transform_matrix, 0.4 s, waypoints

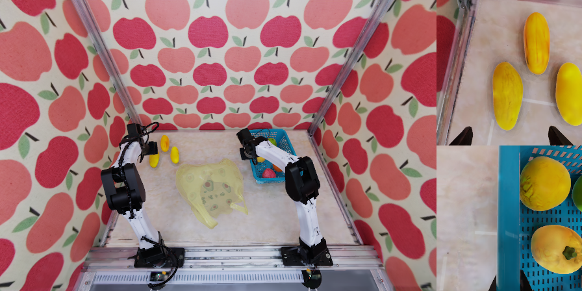R 482 -119 88, 47 -14 -87, 7 -98 19, 14. L 484 435 136, 54 9 -84, 16 -99 0, 74. Camera -115 58 891, 64 0 -77, -1 -100 -1
right matrix: 0.879 0.073 0.471 0.482 0.156 -0.978 -0.138 -0.119 0.450 0.195 -0.871 0.088; gripper: 0.014
left matrix: 0.826 0.157 0.542 0.484 0.129 -0.988 0.089 0.435 0.549 -0.004 -0.836 0.136; gripper: 0.074

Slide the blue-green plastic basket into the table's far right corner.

right matrix: 0.876 0.107 0.471 0.506 0.180 -0.977 -0.113 -0.200 0.448 0.184 -0.875 0.087; gripper: 0.000
left matrix: 0.829 0.157 0.536 0.484 0.132 -0.988 0.085 0.435 0.543 0.000 -0.840 0.134
